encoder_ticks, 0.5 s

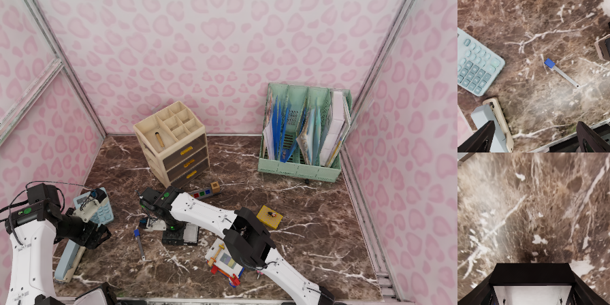R joints 62 142 128 -71 0 -27, 239 136 50, 3 7 -100, 100 -2 3, 77. L joints 30 63 56 -71 17 54, 198 360 169, 32 -15 -94, -44 -90 0, 89. Camera -103 -57 912, 63 2 -77, 1 -100 -1
2754,3668,3505,1238,2050,1737,77,2389,2764,2685,1244,2239,2657,89

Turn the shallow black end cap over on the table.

2761,3707,3521,1209,2056,1739,63,2388,2773,2697,1237,2232,2646,89
